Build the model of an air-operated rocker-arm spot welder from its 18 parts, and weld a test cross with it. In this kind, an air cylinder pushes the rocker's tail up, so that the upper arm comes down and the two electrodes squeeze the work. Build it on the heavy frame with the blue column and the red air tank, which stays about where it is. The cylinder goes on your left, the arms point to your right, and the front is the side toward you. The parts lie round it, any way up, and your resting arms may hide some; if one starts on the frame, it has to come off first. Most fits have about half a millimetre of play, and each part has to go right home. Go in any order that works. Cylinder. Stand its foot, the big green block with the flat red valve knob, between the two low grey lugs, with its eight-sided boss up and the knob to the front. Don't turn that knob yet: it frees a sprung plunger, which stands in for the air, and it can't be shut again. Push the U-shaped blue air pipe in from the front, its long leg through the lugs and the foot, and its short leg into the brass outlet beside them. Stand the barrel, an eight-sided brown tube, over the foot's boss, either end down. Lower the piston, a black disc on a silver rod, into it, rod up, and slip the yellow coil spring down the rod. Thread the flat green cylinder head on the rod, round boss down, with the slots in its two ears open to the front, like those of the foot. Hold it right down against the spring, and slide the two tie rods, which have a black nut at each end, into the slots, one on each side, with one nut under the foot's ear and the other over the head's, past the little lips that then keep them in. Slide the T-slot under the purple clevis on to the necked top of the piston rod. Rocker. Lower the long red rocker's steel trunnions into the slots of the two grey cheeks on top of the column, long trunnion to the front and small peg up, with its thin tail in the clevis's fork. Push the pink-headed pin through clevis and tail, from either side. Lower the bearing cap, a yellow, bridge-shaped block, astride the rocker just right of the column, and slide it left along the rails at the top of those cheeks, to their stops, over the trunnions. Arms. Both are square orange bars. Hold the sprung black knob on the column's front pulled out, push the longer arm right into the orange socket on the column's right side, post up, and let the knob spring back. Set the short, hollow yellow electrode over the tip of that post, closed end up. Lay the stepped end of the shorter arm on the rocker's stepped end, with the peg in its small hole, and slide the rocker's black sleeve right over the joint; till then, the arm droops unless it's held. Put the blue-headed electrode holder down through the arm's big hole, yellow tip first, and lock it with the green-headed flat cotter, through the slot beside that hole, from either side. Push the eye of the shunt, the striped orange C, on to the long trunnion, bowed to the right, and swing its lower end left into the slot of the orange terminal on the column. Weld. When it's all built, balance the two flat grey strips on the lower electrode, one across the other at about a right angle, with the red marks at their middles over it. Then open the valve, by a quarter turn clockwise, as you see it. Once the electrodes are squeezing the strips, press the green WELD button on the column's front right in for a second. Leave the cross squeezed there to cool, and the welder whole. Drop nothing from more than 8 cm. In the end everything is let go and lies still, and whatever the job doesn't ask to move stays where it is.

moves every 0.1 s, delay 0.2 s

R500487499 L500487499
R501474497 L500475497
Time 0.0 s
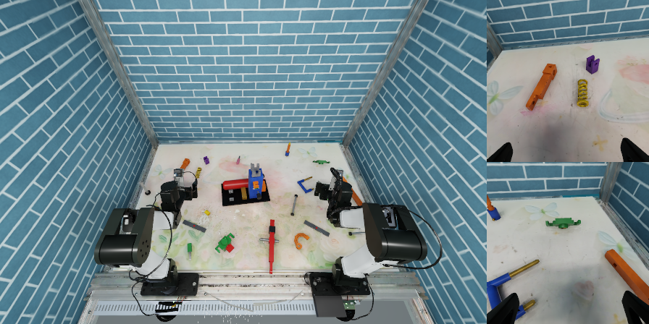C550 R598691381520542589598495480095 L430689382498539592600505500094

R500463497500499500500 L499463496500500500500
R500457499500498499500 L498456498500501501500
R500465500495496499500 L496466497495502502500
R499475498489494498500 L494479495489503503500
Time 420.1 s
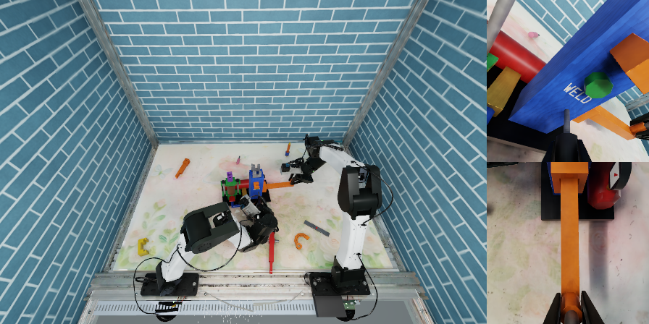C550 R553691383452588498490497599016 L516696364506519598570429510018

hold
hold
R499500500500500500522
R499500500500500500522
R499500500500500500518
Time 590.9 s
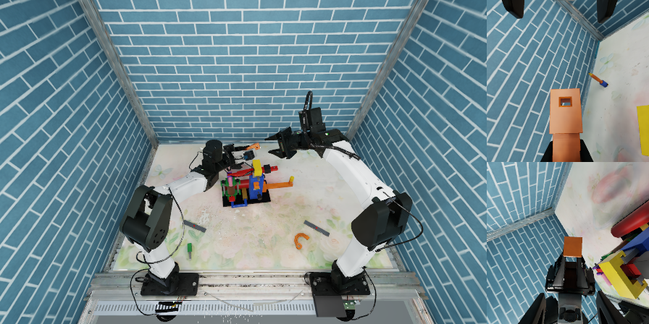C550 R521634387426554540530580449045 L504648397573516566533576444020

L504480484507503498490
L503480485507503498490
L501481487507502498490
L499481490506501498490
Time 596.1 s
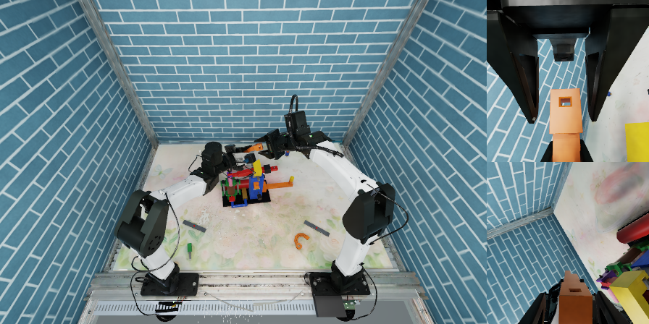C550 R512640391426554540532581450045 L506643392576510564532580449020

R501501500500500500460
R501501499500500500460
R500500499500500500476
R500500500500500500478
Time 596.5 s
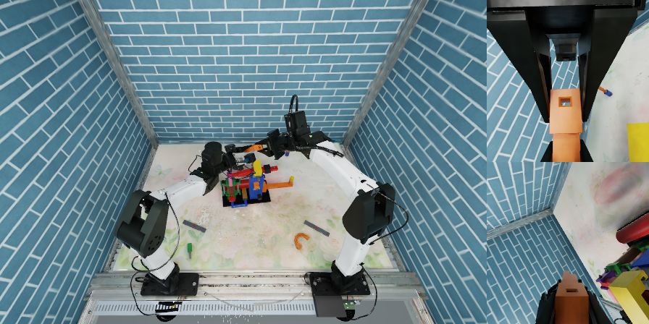C550 R512640391426554540532580450024 L506642392576510564533580449020

R500500500500500500478
R500499500500500500477
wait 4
L500501500499500501516
L500501500499500501516
L500501500499500500514
L500498500
L500496500
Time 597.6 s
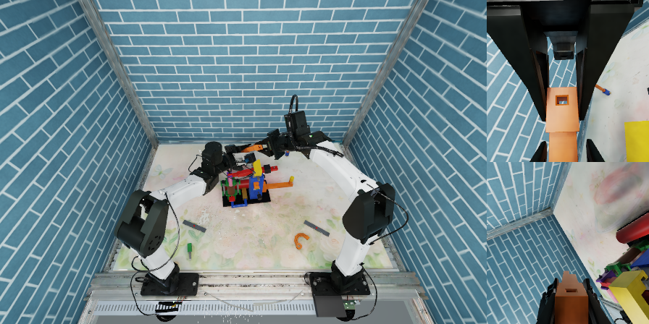C550 R512640391426554540532580450024 L506643392576511564532579448034

L500496500
L493496495
L487495491
L488495490
L485494487
L484493486
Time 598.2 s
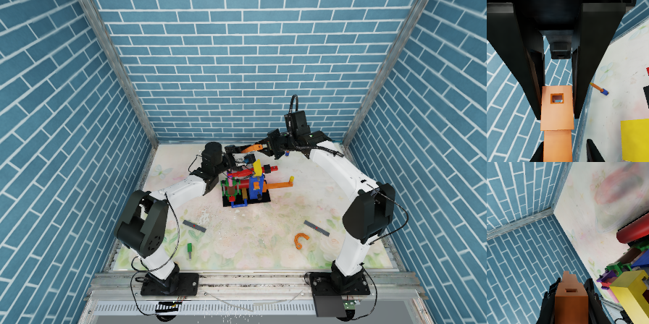C550 R512640391426554540532580450024 L505644391576512563531579447034

L484495485
L487496488
L489496489
L490498489
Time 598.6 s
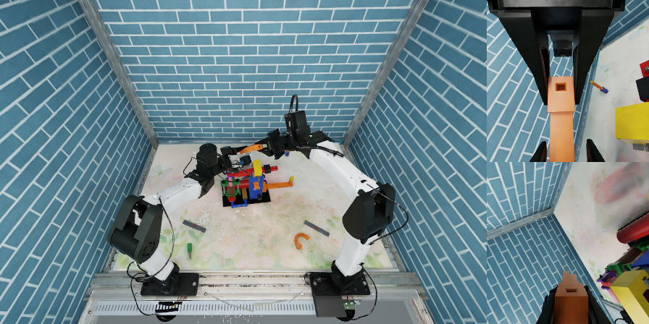C550 R512640391426554540532581450024 L502643389576511564532579448034

L489499489
L488498488
L488498488
L489499490
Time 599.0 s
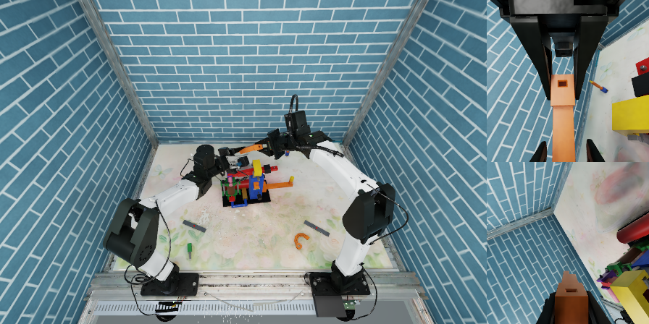C550 R512640391426554540532581450024 L500642387577511563532579448034

L492500492
L494502494
L495503494
L495502494
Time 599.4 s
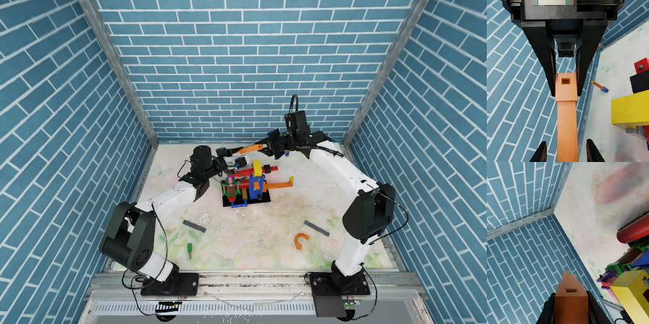C550 R512640391426554540532581450024 L498641385577510563533579448034

L495502494
L496501496
L497499498
hold
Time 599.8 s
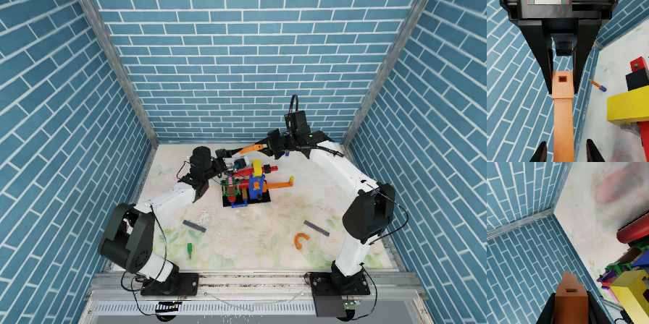C550 R512640391426554540532580450024 L498642384577510564532579448034

hold
hold
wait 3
L499505498499495503514
L498510497497491506514
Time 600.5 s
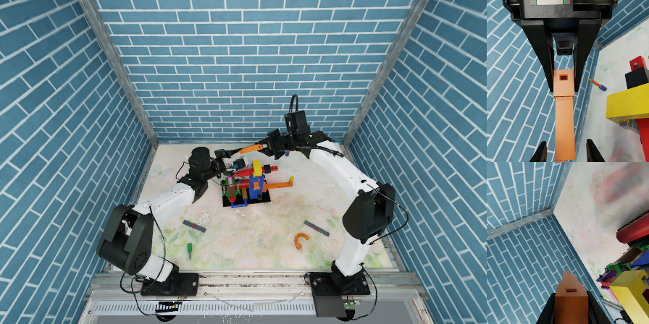C550 R512640391426554540532580450024 L497641384576511564532579448034

L500513488496487508507
L502514481496485510500
L501515474498483512500
L497515473500481513500
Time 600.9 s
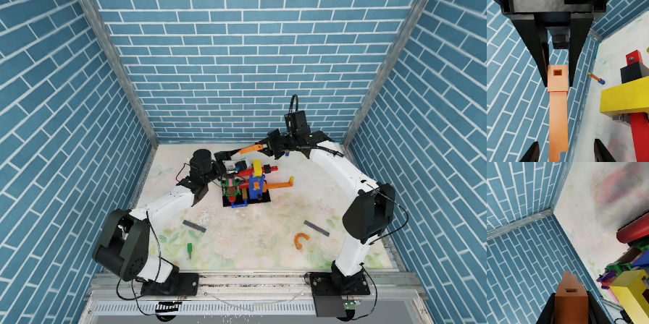C550 R512640391426554540532580450024 L497643381572515568532579448047

R503494503506497504490 L495510473504479514500
R506487506511494508490 L494506475508478515500
R515485506516491511490 L500496482514478515500
R527483505519491513490 L505490489518479514500
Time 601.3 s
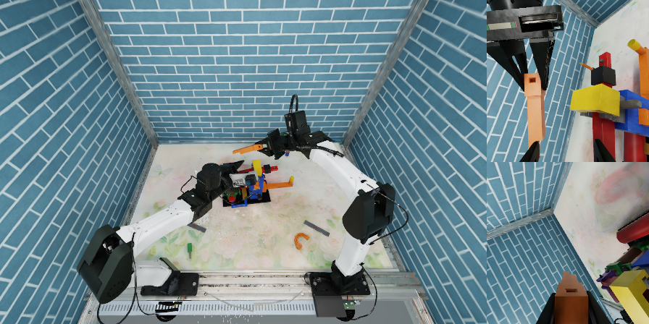C550 R512640391425553540531581451024 L500646369561522576528584453047

R535479500522491513490 L515486496520479513500
R536472494525490513490 L522485501521479511500
R535469488527489512490 L528489503520479510500
R535472484528488511490 L530484504520479507500
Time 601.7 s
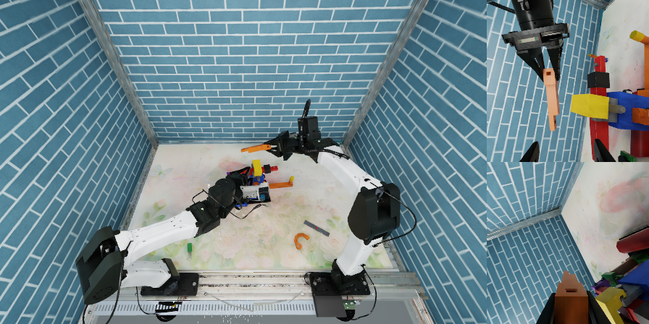C550 R524643395420541543524588460024 L507645360546517587518595473047

R522476484522490508490 L518478505516482501500
R522481481522490506490 L515481506514482498500
R524485477523490505490 L515488505512481496500
R519488477520491504490 L515493504509485496500
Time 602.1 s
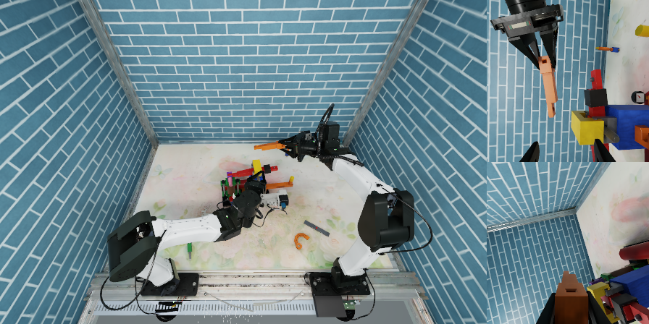C550 R535641395416528545518595475024 L516646360535509593510599487047

R522494478519491504490 L515508507507484496500
R521499477520491503490 L511514513507481494500
R519507475517490503490 L511521517506482494500
R518509476515492502490 L510528515503486496500
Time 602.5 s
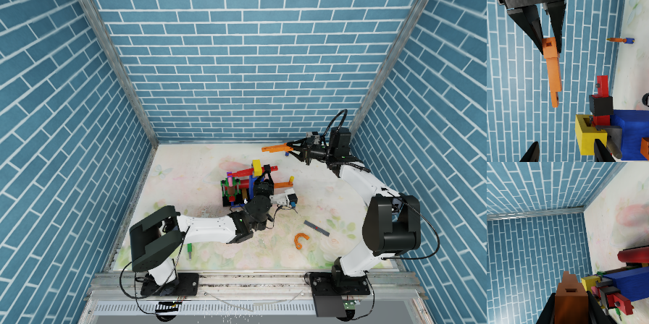C550 R543642391412519544515598488024 L521647362522501598510599497047

R511504479514492502490 L505524512502489496500
R506502481512493501490 L505517512502492495500
R504500483510494501490 L506515511501493496500
R502498486508495501490 L504512508501495497500
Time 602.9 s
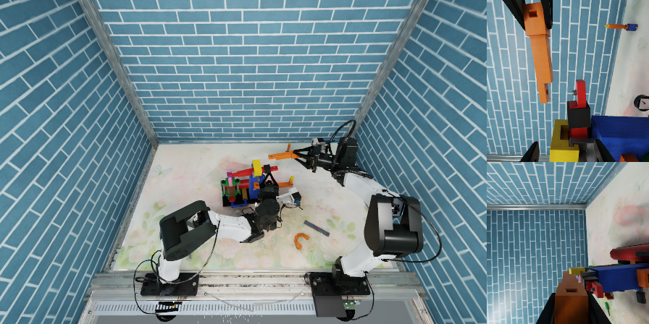C550 R549647387410514542513599496024 L524657366510499600510600500047

R502502487506496501490 L502507505501496498500
R503505488505497500490 L501504503501497498500
R503506488504497500490 L502504503500497498500
R502507490502498500490 L502505503500498498500
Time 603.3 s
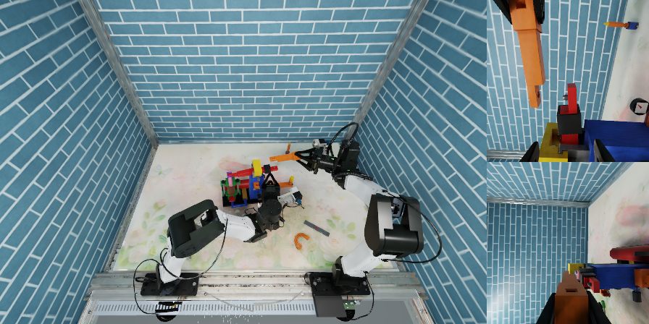C550 R550648386409511541513599502024 L525660368507498600511599501047

R501508490 L502505503
R500510491500499501490 L502506502
R501512491 L501504501
R501512492499499501490
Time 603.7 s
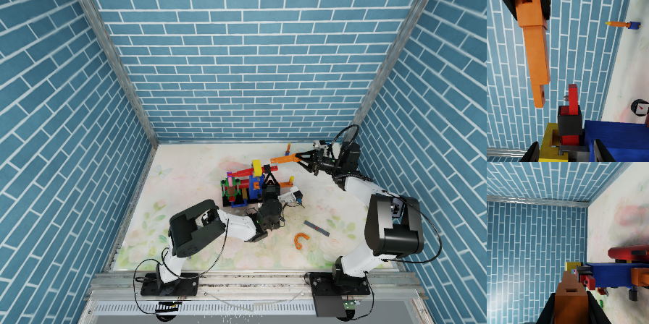C550 R551649385409511541513599502024 L525660368506498600511599502047

R501509494
R501508494
R501508494
R501508494
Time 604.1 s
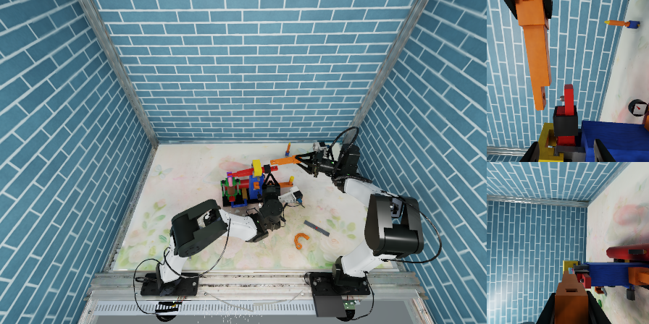C550 R551651384409510541513599503024 L525661368505498600512599502047

R501508494
R501508494
R500506495
R500503497
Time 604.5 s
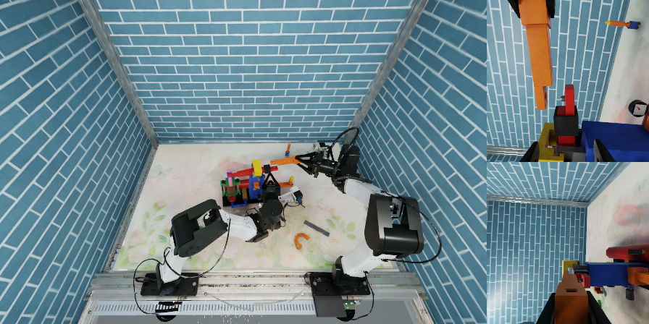C550 R551652384409510541512599503024 L525661368505498600513599502047

R499501498
hold
hold
hold
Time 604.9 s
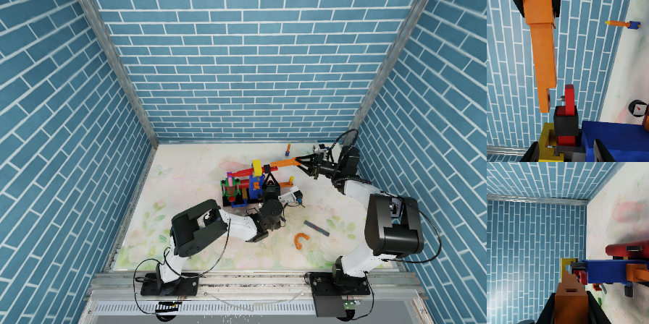C550 R551653383409510540512599502024 L525661368505498600513599502047

hold
R500501500
R500503500
R500505501
R500505501
R500505501
R500504501
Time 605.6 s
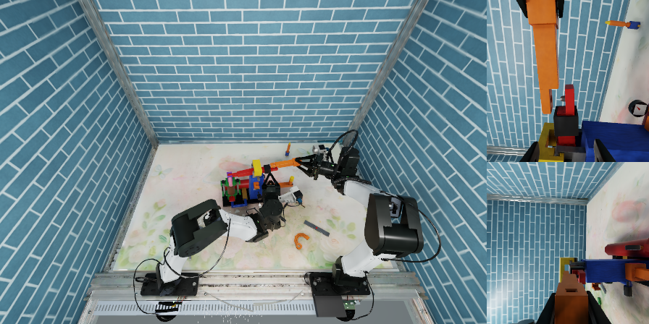C550 R551654383409510540512599501024 L525661368505498600513599502047

R500502501
hold
hold
hold
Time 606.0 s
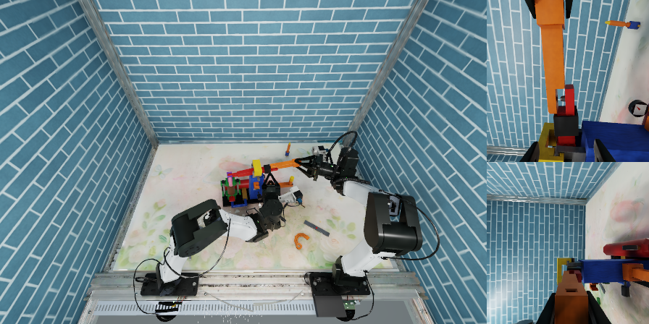C550 R551655383409510540512599501024 L525661368505498600513599502047

R500500500
R501501500
R501502500
R501503500
R501504500
R501505500
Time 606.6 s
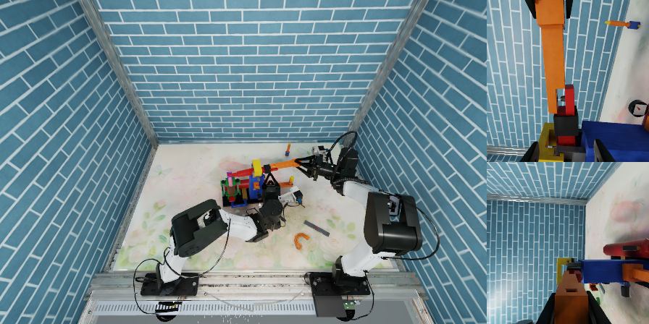C550 R551655383409510540512599502024 L525661368505498600513599502047

R500505500
R500504500
R500503500
R500503501
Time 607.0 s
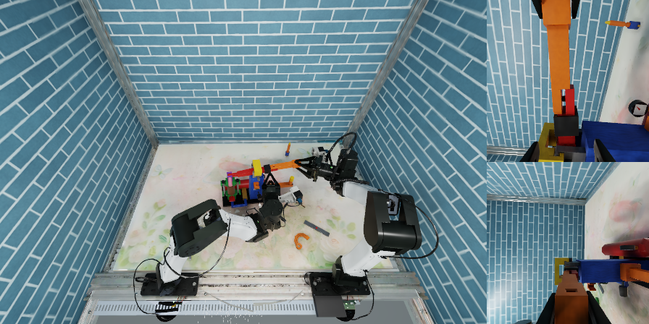C550 R551657383409510540512599501024 L525661368505498600513599502047

R500502501
hold
hold
hold
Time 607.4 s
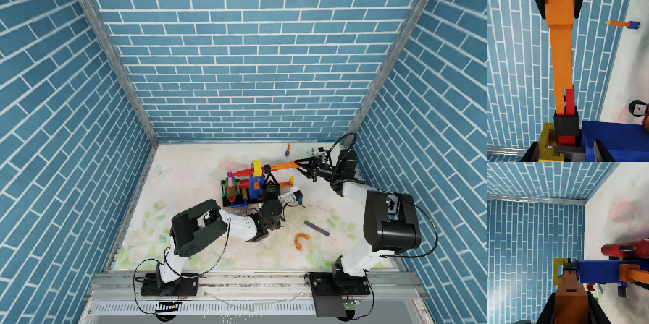C550 R551657383409510540512599502024 L525661368505498600513599502047

hold
R500502500 L500500505
R500502500 L500500510
R500503500 L499500515
R500503500 L500500518
R501503500 L502502517
R500503499 L503504517
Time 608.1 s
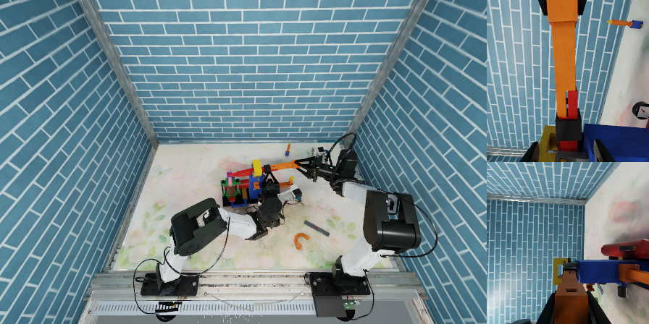C550 R551657383409510540512599502024 L524660371505497600513599502047

R500503499 L504506511
L503506511
L504506510
L504505511
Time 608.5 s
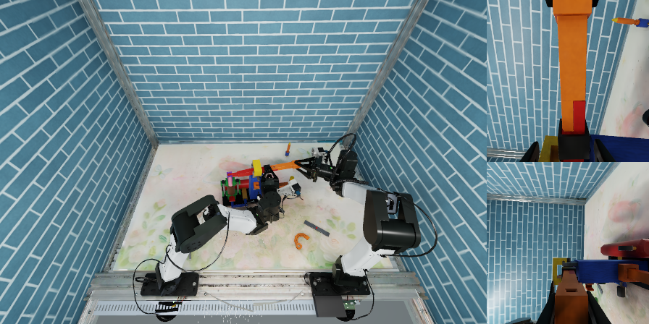C550 R551658383409510540512599502024 L524659375505497600513599502047

L503506511
L502505511
L502506509
L502505509
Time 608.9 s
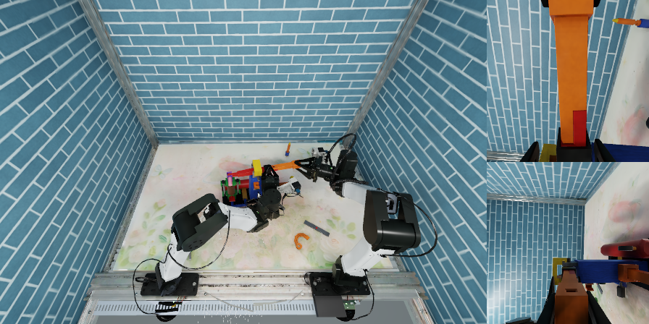C550 R551658383409510540512599502024 L525659378505497600513599502047

L503505508
L503505506
L502505505
L502506503
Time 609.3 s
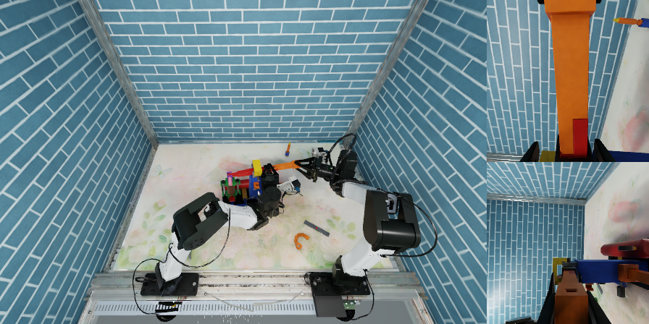C550 R551658383409510540512599502024 L525659380505497600512599502047

L501505503
L501505503
L501505503
L501505503
L500503502
hold
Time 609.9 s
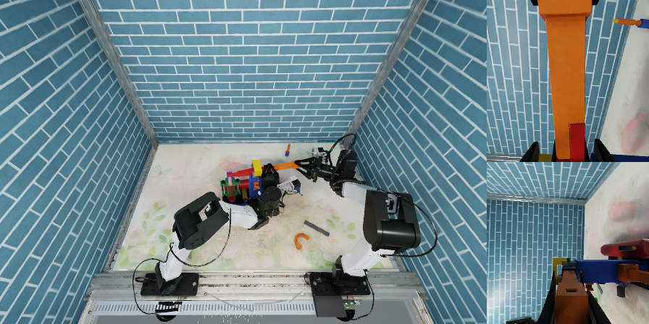C550 R551658383409510540512599502024 L525660380505498600512599502047

hold
L500499500500499500495
L500499500500499500495
L500499500500499500494
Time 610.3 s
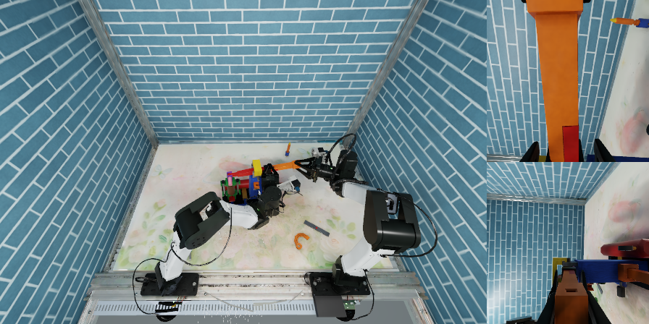C550 R551658383409510540512599502024 L525661381505498600513599501046

L499501499500499500494
L499501499500499500494
L499501499500499500494
L499501499500499500494
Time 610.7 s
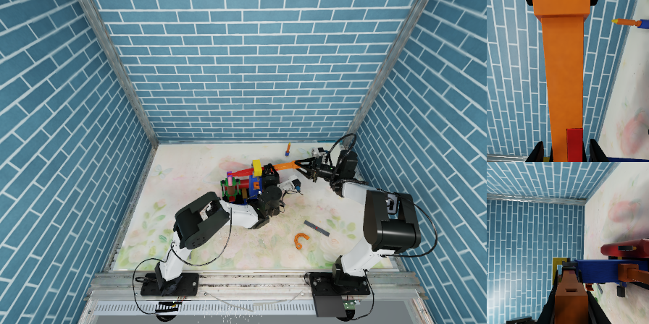C550 R551658383409510540512599502024 L525660381505498600513599502038

L500501499500500500494
L500501499500500500494
L500500500500500500494
L500500500500500500494
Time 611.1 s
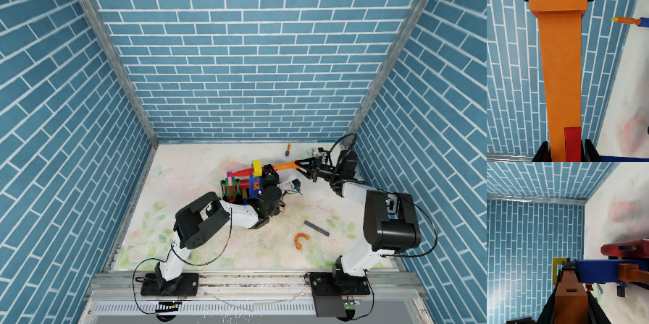C550 R551658383409510540512599502024 L525660381504498600513599502030

L500500500500500500494
L500500500500500500495
L500500500500500500495
L500500500500500500507
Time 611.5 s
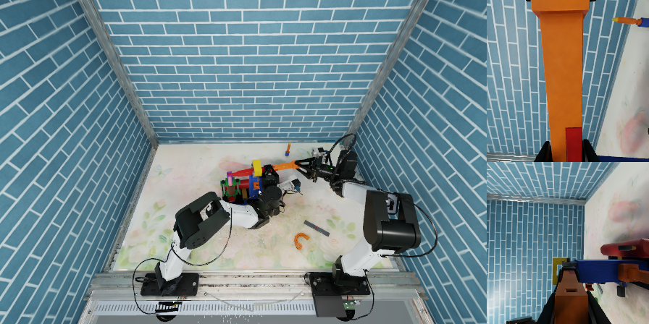C550 R551658383409510540512599502024 L525660381504498600513599502028

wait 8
L501500500
L503500500
L504500500
L505500501
L507500501
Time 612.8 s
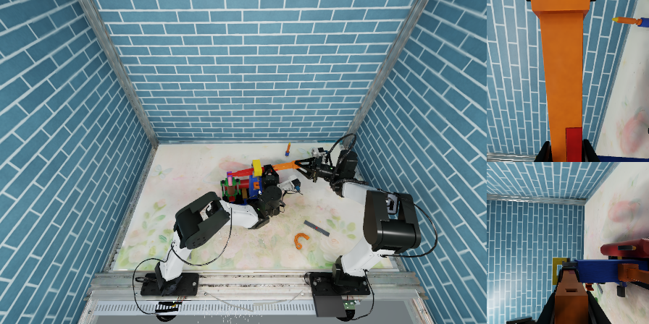C550 R551658383409510540512599502024 L525660381504498600513599502028

L509499502
L509499502
L510499502
L510499502
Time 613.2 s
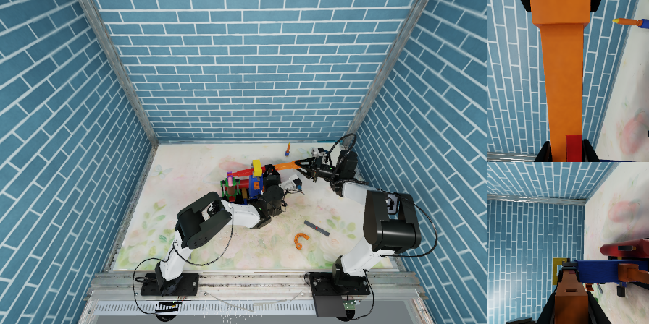C550 R552658383409510540512599502024 L527660381503498600513599502028

L509499502
L508500501
L509500501
L508500501
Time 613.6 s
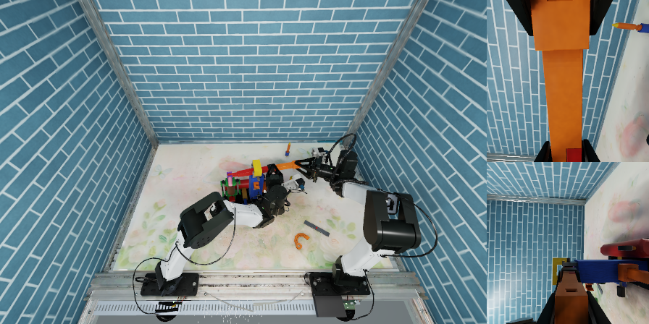C550 R552658383409510540512599502024 L529660382503498600513599502028

L507500502
L506500502
L506500501
L507500501
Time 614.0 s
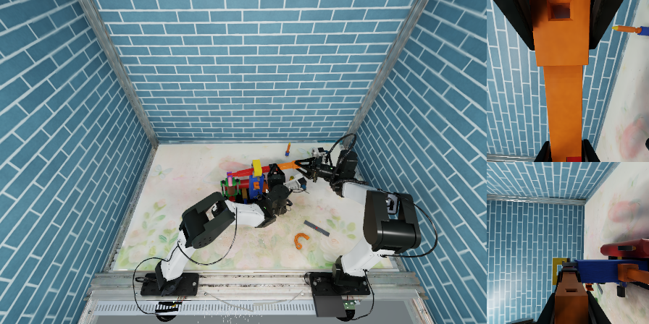C550 R552658383409510540512599502024 L531660382503498600513599502028

L507500501
L507500502
L506500502
L508500501
